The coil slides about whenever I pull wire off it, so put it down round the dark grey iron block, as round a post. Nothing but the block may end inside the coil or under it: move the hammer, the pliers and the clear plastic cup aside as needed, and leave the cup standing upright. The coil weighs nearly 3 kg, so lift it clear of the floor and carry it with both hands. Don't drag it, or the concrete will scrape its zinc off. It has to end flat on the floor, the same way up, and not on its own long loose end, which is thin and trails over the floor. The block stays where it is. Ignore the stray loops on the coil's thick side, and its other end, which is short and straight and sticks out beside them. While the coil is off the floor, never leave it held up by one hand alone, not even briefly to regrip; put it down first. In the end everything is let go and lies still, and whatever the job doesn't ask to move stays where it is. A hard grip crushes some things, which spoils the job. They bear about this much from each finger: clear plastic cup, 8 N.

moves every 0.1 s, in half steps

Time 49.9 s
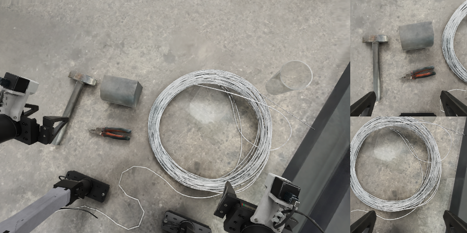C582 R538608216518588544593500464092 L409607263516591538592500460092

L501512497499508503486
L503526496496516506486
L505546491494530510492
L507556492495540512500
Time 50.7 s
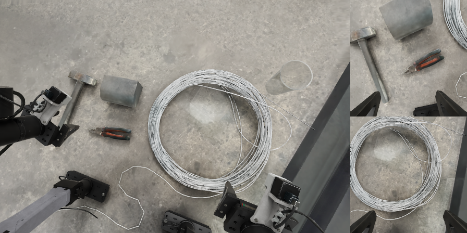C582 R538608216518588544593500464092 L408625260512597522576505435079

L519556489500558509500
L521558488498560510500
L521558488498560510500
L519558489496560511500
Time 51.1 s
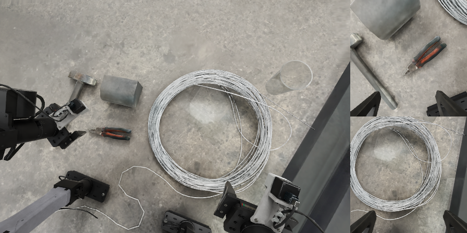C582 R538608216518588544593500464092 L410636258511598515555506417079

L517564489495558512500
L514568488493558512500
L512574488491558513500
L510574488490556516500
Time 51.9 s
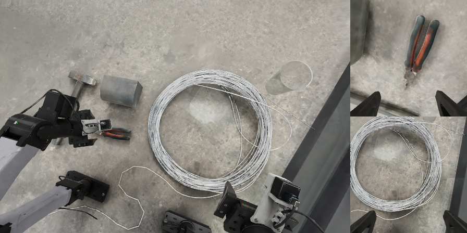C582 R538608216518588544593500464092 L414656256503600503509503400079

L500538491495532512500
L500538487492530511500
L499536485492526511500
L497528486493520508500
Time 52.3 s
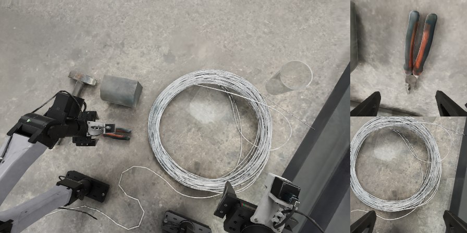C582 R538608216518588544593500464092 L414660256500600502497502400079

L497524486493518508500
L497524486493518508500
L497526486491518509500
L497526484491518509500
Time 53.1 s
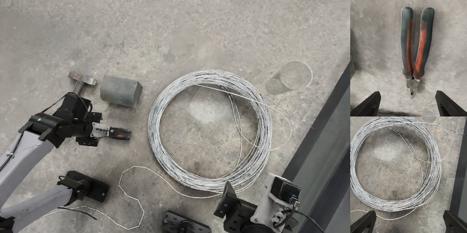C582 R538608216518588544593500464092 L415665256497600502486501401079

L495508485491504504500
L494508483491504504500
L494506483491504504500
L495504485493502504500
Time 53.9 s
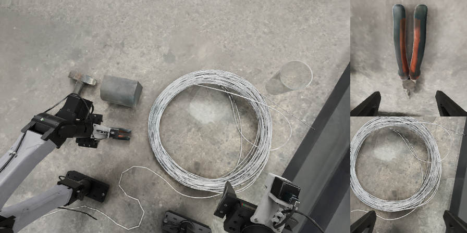C582 R538608216518588544593500464092 L414666254495600499484498401079

hold
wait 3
L501516502
L500534500
L500554500
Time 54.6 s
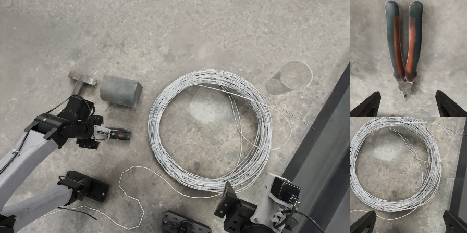C582 R538608216518588544593500464092 L413669252493600495484494401079

L504564509
L507558519509500496500
L511550526513500496500
L511540528513500496500
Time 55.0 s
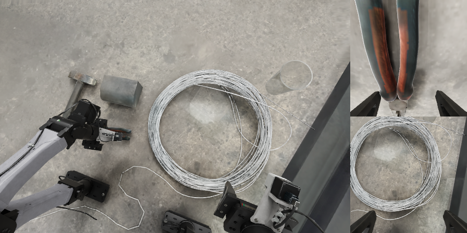C582 R538608216518588544593500464092 L413677250493599493484491402079

L511536528513500496500
L510524524511498495500
L509512522511498495500
L509502522509498496460
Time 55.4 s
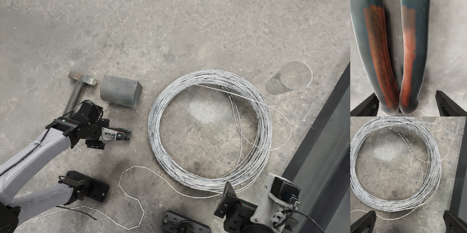C582 R538608216518588544593500464092 L413682251493600494484493402079

L507502519509498496460
L506500513505498497460
L504500509505498497460
L504500509505498497460
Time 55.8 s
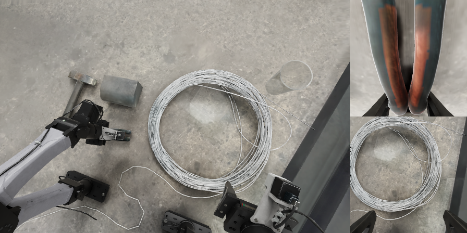C582 R538608216518588544593500464092 L413682252493600496483495401049

L504500509505498497460
L502484508
L499468507
L496446506
L494424505
L494410505
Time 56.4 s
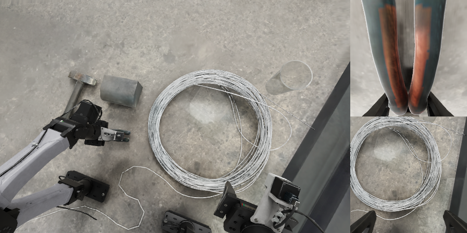C582 R538608216518588544593500464092 L413679252493600496484495401049

L493406508
L494428505
L495448498
L496462495
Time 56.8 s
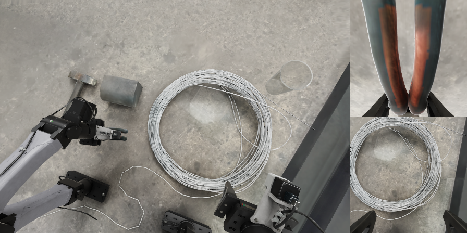C582 R538608216518588544593500464092 L413673252494600497485496401049

L496464500
L498464505
L499464507505502497490
L500468509505502497490
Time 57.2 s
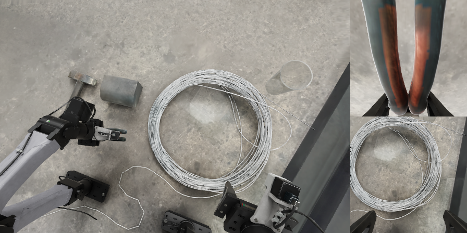C582 R538608216518588544593500464092 L413670252494600497484496401049

L501480506
L500492500
hold
hold
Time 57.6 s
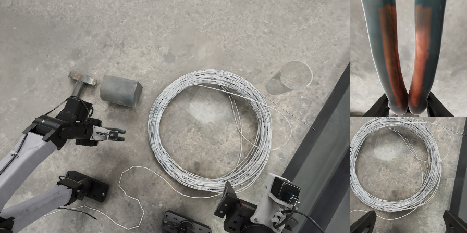C582 R538608216518588544593500464092 L412668252494600498484497401049

hold
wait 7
L476498505500492500490
L450496507500484500490
L425494506500476500490
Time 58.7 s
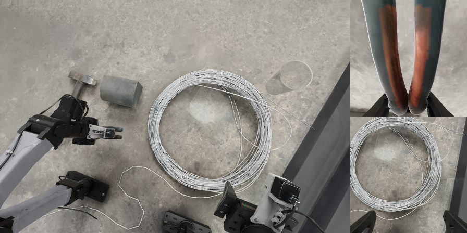C582 R538608216518588544593500464092 L407668254494600498491497400049

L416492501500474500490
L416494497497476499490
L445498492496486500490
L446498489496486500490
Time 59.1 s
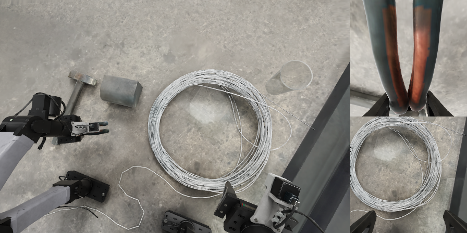C582 R538608216518588544593500464092 L394666255495600499507499400035

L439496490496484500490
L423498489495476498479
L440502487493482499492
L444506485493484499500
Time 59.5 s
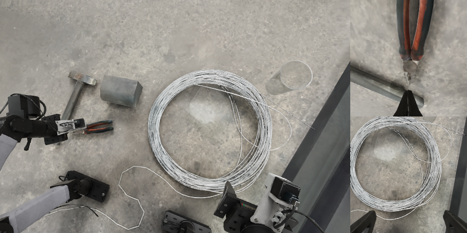C582 R538608216518588544593500464092 L382664255495600500520501402000

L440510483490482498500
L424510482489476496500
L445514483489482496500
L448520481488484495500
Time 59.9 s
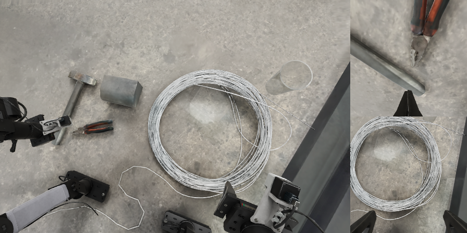C582 R538608216518588544593500464092 L370662254494600501534503406000

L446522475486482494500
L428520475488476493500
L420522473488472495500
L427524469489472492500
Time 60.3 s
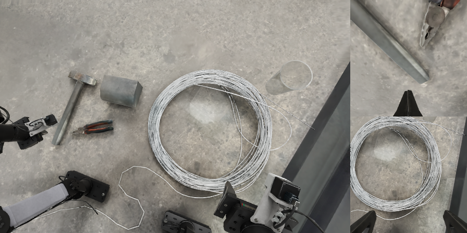C582 R538608216518588544593500464092 L357662251494600500548503412000

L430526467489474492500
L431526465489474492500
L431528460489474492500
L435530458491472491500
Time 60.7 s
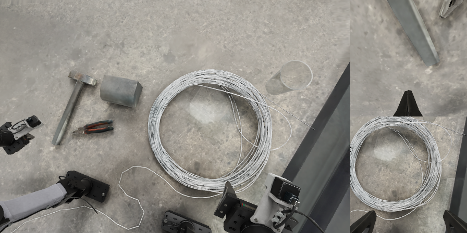C582 R538608216518588544593500464092 L343662246494600499563503422000

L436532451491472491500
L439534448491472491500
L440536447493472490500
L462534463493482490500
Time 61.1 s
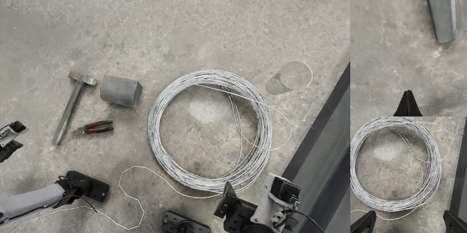C582 R538608216518588544593500464092 L332663239495600497575502433000

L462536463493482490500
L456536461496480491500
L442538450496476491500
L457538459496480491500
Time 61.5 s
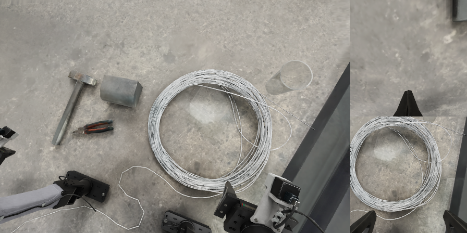C582 R538608216518588544593500464092 L322664230496600496584501446000

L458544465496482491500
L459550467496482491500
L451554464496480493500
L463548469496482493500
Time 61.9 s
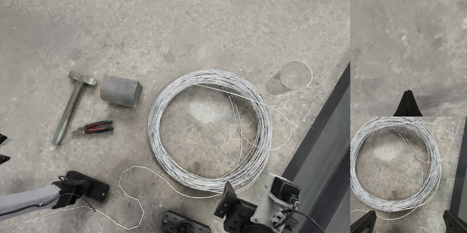C582 R538608216518588544593500464092 L315667224498600495589500455000

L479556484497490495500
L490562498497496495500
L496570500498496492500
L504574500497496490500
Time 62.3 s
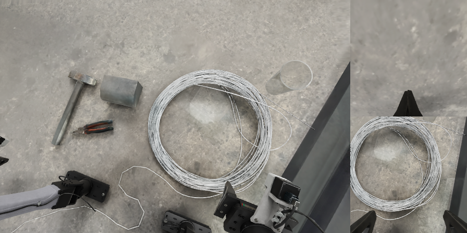C582 R538608216518588544593500464092 L312669223496600496590502457000

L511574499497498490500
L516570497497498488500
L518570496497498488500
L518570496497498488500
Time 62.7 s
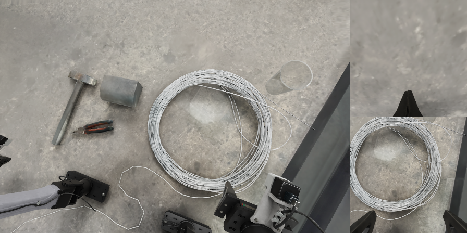C582 R538608216518588544593500464092 L310673223495600496590503457000

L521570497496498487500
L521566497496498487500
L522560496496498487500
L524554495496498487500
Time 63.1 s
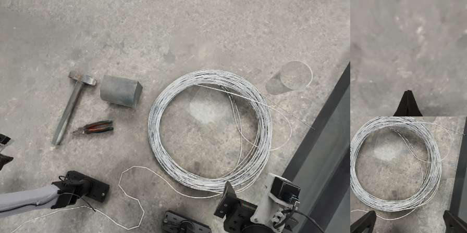C582 R538608216518588544593500464092 L310676224495600496590503457000

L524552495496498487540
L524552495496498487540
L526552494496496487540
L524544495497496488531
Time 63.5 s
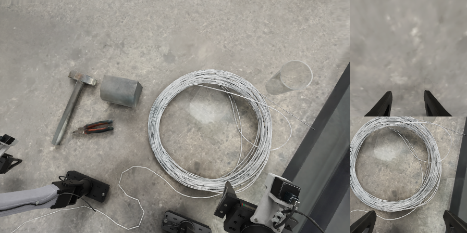C582 R538608216518588544593500464092 L312680223499600495590499457054

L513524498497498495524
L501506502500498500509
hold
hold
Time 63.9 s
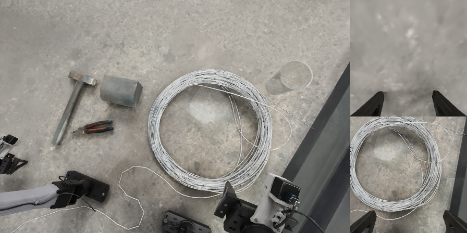C582 R538608216518588544593500464092 L313682222500600495591498458070

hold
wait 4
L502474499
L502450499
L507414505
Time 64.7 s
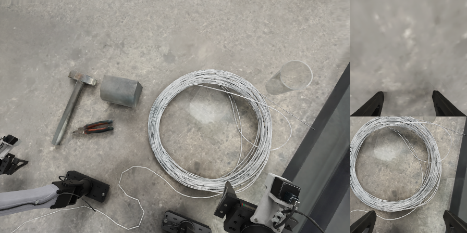C582 R538608216518588544593500464092 L313681222502600494591496459070

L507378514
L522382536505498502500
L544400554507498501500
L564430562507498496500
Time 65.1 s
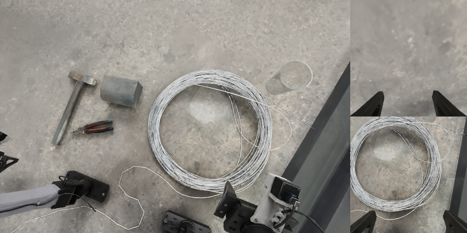C582 R538608216518588544593500464092 L315669228501600495591497458070

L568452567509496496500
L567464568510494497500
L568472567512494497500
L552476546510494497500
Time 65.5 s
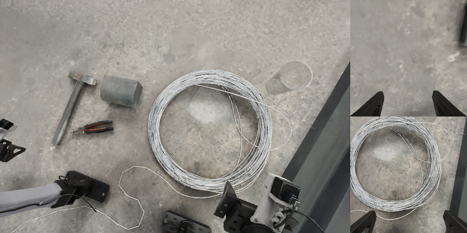C582 R538608216518588544593500464092 L324667238503600498591496458070

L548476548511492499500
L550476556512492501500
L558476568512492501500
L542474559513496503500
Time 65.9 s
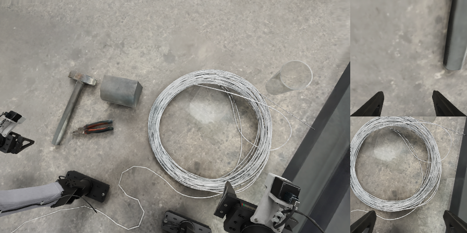C582 R538608216518588544593500464092 L334667247507600500591494459070

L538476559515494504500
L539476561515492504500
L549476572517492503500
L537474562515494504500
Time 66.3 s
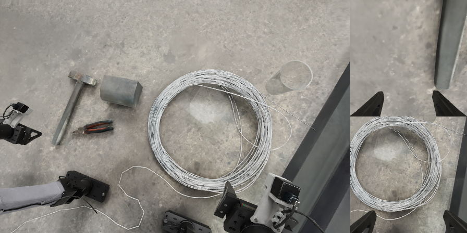C582 R538608216518588544593500464092 L341668255508600502591494460070

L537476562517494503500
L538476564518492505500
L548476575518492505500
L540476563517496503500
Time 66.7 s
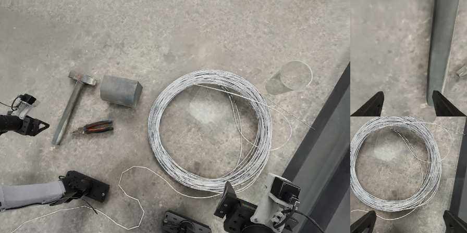C582 R538608216518588544593500464092 L348668264508600505592495461070

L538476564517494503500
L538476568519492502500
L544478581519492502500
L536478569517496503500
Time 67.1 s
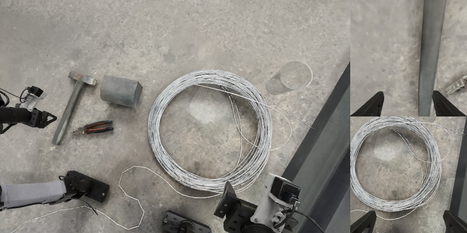C582 R538608216518588544593500464092 L356668272508599509593496462070

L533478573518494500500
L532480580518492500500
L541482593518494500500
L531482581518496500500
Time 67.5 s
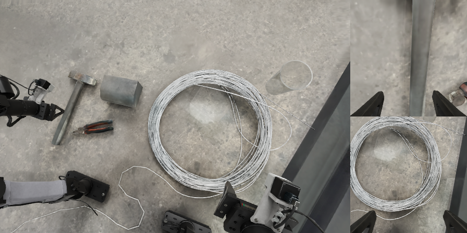C582 R538608216518588544593500464092 L363668279509599511593495464070

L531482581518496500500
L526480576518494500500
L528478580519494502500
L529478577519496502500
